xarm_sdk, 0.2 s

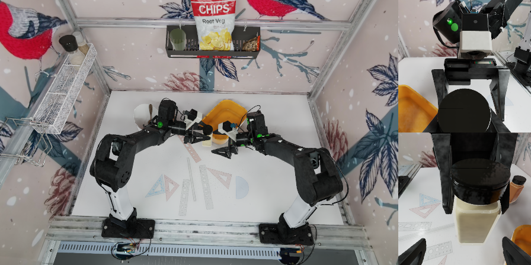R 322 -29 162, 6 94 -33, 100 -7 -1, 89. L 335 4 206, -9 -99 -14, -100 9 1, 41. Camera -173 17 969, 55 2 -83, 3 -100 -1
right.set_servo_cartesian([321.6, -28.6, 161.9, -179.1, -70.8, 85.4])
right.set_gripper_position(850)
left.set_servo_cartesian([335.2, 4.1, 205.9, 177.5, -81.7, -92.5])
left.set_gripper_position(392)

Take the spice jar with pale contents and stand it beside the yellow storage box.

right.set_servo_cartesian([332.8, -18.9, 161.6, -179.8, -70.5, 82.9])
left.set_gripper_position(0)
